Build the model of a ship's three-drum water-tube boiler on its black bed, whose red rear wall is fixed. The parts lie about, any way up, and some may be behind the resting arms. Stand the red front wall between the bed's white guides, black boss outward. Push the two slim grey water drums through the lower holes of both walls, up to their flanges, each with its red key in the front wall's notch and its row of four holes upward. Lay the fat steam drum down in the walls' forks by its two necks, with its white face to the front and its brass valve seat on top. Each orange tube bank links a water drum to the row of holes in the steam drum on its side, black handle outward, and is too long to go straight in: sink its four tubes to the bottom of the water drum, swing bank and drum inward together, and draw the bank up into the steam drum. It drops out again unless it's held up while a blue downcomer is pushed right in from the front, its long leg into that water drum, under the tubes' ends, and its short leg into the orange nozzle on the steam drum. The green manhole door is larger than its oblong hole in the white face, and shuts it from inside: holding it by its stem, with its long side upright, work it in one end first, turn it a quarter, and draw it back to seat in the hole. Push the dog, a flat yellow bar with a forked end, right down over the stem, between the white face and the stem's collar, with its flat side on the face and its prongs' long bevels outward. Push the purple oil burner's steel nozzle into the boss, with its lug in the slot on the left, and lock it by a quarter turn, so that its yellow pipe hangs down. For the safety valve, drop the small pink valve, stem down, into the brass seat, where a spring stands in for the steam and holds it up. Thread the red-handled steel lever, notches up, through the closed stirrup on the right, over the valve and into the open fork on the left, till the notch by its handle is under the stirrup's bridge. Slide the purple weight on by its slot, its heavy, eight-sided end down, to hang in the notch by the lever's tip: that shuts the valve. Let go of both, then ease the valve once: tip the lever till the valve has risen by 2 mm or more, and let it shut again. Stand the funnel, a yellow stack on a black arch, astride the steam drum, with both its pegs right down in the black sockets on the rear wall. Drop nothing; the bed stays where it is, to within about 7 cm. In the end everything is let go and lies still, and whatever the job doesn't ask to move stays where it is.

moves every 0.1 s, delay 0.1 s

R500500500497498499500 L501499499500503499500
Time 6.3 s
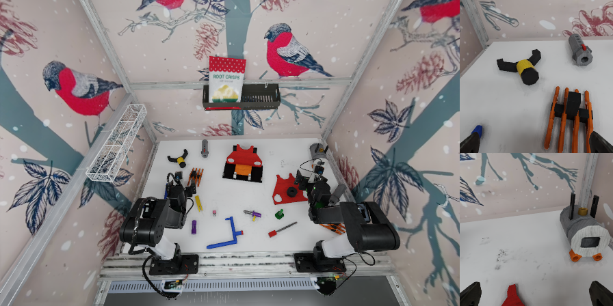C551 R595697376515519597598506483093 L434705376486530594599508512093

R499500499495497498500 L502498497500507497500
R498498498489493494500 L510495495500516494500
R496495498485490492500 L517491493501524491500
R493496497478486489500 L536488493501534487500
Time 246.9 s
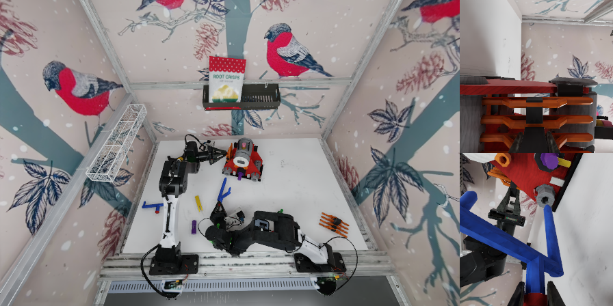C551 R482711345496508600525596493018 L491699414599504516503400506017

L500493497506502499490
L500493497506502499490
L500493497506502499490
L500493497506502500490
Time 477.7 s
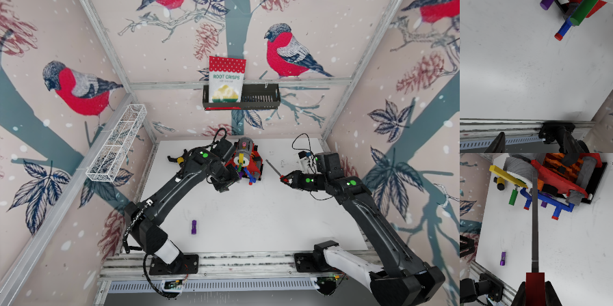C551 R551665347436561546575563520014 L497671344535593510585464539050

R518528555539465500490 L422550463485517521506
R515526555541465501490 L424551461482519518510
R515523556542466502490 L426551460479520516507
R514521556544466502490 L430551459476522513500
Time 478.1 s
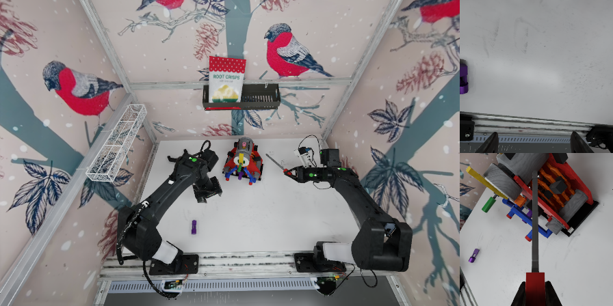C551 R561680365426552542567553552014 L475687337519598493594484531062

R513516558546466503490 L434549458473524510500
R507506550547467503490 L446549459475522507500
R501502538544469504490 L456549459477519504500
R491492519536473505490 L473543463484514502500
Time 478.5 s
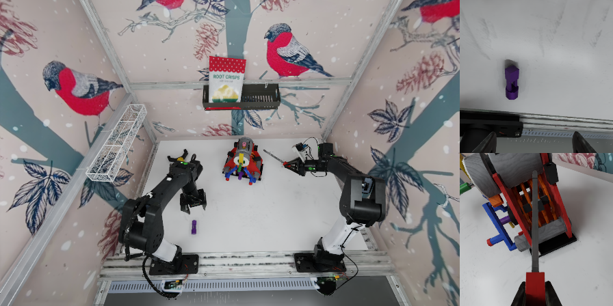C551 R567690383417543536550531581014 L458700331509596474598496520064

R484487507528478506490 L485537470491509502500
R477482499517485507490 L492528478494506502500
R471481497509490507490 L494521481495504502500
R472483497503494507490 L495512485495503502500
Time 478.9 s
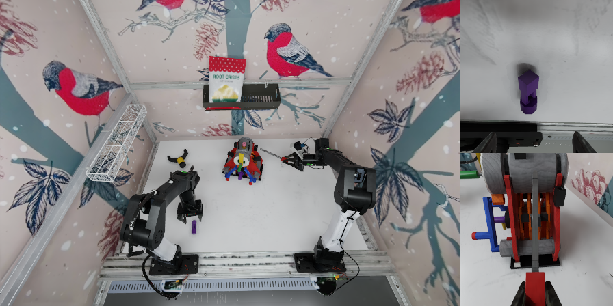C551 R564689391411535529531500595014 L452713323505593465599498511064

R479484498501496507490 L494507484494502502500
R489486497499498507490 L494504483493502503500
R495487495499499506490 L493503481492502503500
R497488493498499506490 L493503480492501503500
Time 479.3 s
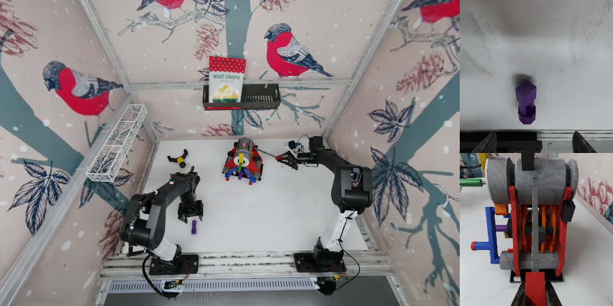C551 R558688392409533527528498596014 L453715325506594467599497510064

R497489492498498506490 L493502479491501503500
R497489491499498506490 L493502479491501503500
R497489491499498506490 L493501480491502503500
R497489491499498506490 L493501480491502504500
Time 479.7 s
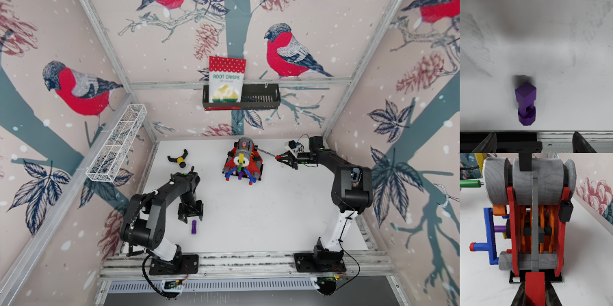C551 R558688393410533527528498596014 L453716325506594468599497510064

R497488491499497506490 L493502480491501504500
R497487492499497505490 L493501480491501504500
R497487491499497505490 L493501480491501503500
R497487492499497505490 L493501480491501503500
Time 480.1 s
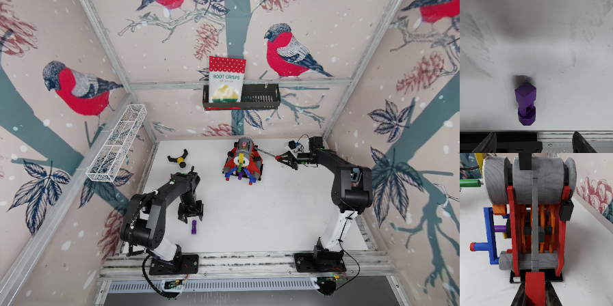C551 R558689392409533527528499596014 L453716325506594467600497509064

R497486493500497505490 L493501480491501503500
R497486493500498505490 L493501480491501503500
R497486494501498505490 L493501480492501504500
R497486494501498505490 L493501480492501504500
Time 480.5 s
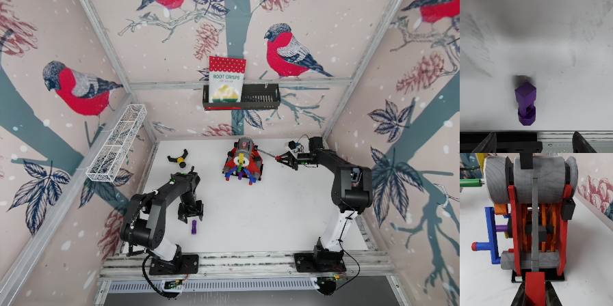C551 R558689392409533527528500596014 L453716325506594467600497509064

R497486493500498505490 L493501480491501504500
R497487493500497505490 L493501480491501503500
R497487492500497505490 L493501480491501503500
R497487493500498506490 L493501480491501503500
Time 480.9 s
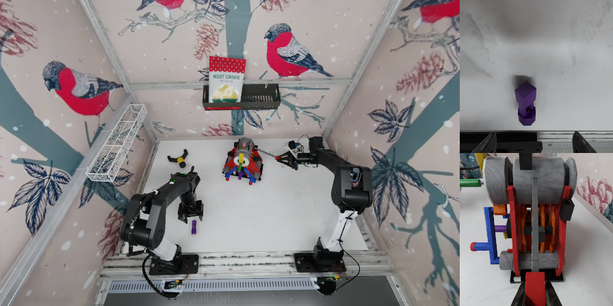C551 R558689392409533527528499596014 L453716325506594468600497509064

R497486493500498506490 L493501480491501504500
R497486493500498505490 L493501480491501504500
R497487492499497505490 L493501480491501504500
R497487491499497505490 L493501480491501503500
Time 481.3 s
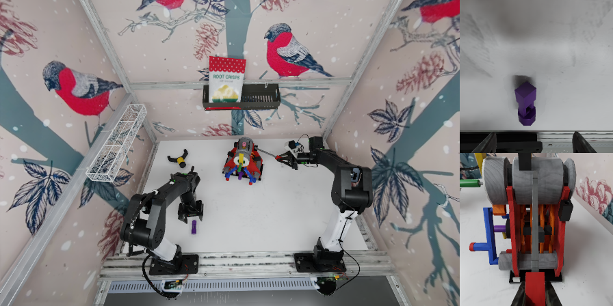C551 R558688393410533528529499596014 L453716325506594468600497509064

R497487491499497505490 L493501480491501503500
R497487492500497505490 L493501480491501503500
R497486493500497505490 L493501480491501504500
R497486493500498505490 L493501480491501504500
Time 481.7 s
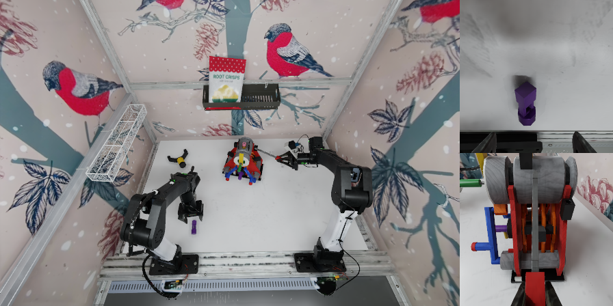C551 R558689392409533527528500596014 L453716325506594467600497509064

R497486494500498505490 L494501481492501503500
R497486494501498505490 L494500482492501503500
R497486493501497505490 L494500482493501503500
R497486493500497505490 L494500483493501503500
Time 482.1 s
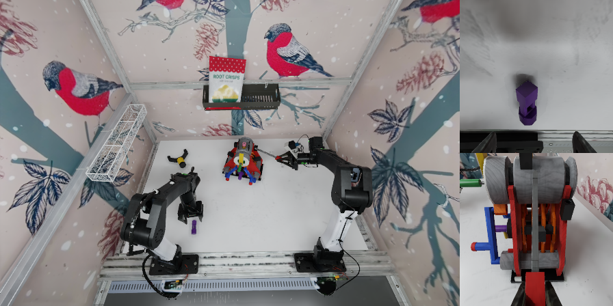C551 R558689392409533527528499596014 L452716324506594466600497509064

R497487493500498505490 L494500482493501503500
R497486493500498506490 L494500483493501503500
R497486493500498505490 L495500483493501503500
R497487493500497505490 L495499484493501503500
